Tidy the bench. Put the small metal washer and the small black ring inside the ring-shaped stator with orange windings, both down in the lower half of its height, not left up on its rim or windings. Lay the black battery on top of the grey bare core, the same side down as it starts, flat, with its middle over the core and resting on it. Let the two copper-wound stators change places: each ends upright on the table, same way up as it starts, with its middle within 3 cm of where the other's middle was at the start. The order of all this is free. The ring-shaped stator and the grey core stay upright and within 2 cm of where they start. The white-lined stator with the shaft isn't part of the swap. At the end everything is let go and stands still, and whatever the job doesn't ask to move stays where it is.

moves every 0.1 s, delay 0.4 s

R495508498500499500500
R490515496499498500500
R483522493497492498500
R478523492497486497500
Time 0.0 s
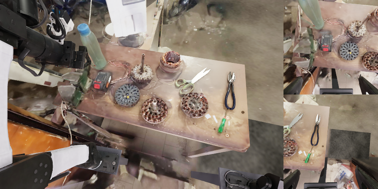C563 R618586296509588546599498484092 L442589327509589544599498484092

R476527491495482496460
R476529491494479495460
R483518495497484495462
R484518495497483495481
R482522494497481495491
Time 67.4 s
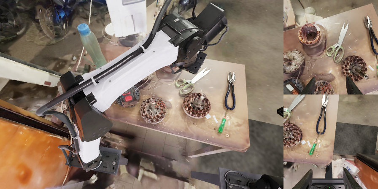C563 R603606285506591542599500484049 L535607337528585544584501446049

L492538497488505506500
L492540497487504506500
L491539499487504506500
L491539499488504506500
L491542498487504507500
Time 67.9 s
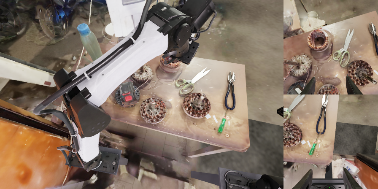C563 R603606285506591542599500484049 L531604343529584547584501446049

L492544497486504507500
L493544497487504507500
L494547494486504508500
L495550492485504508500
L496549491485504508500
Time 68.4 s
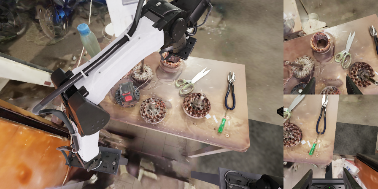C563 R603606285506591542599500484049 L529601346530582549584501446049

L496550491485504508500
L496550491485504508500
L496551491485504508500
L496551491485503508500
L496551491485503508500
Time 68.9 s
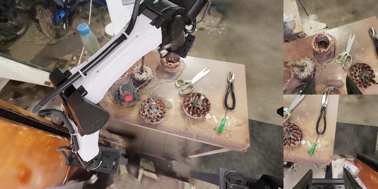C563 R603606285506591542599500484049 L529600347530582549584501446049

L496551491485503508500
L496551492485503508500
L496551491485503508500
L497549493486503508500
L497549492486503508500
L497548493487503508500
L497548494487503508500
L497548494487503508500
L497548494487503508500
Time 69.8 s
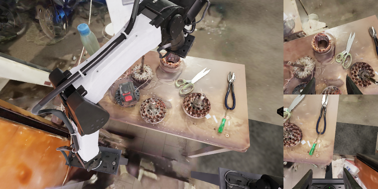C563 R603606285506591542599500484049 L528600347530582548584500446049

L497548494487503508500
L497547494487503508500
L497548494487502508500
L498547494488502508500
L498547494488502508500
L498547494487502507500
L498547493487503507500
L498547494487503507500
L498547494488502508500
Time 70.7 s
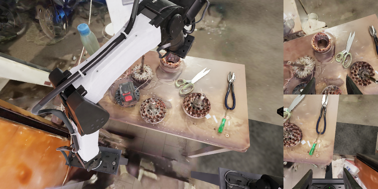C563 R603606285506591542599500484049 L528600347530583547584500446049

L498547494488502508500
L498547494488502508500
L498547493488503507500
L498547494488503507500
L498548493487503508500
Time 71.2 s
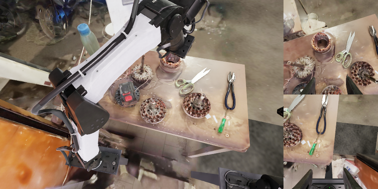C563 R603606285506591542599500484049 L528600347530583547584500446049

L498548493487502508500
L498547493488502508500
L498547493487502508500
L498547493487502508500
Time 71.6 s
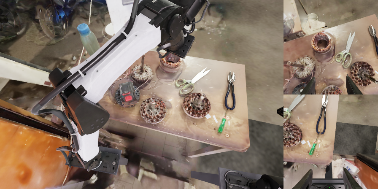C563 R603606285506591542599500484049 L528600347531583547584500445049

done
